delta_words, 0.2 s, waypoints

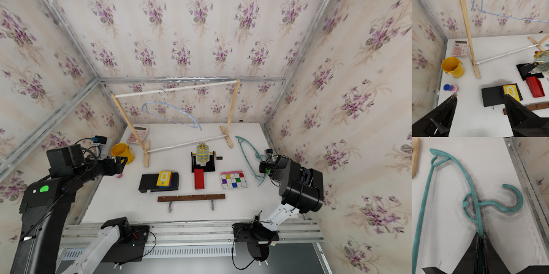R 377 778 428, -1 69 73, 100 3 -1, 7. L -379 500 294, 5 65 76, 100 0 -7, 79. Camera 791, 1 77 64, 100 -1 0

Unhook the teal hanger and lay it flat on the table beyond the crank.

R up 1 away 1 tipaway 0 open 26 L right 0 tipleft 1 open 1
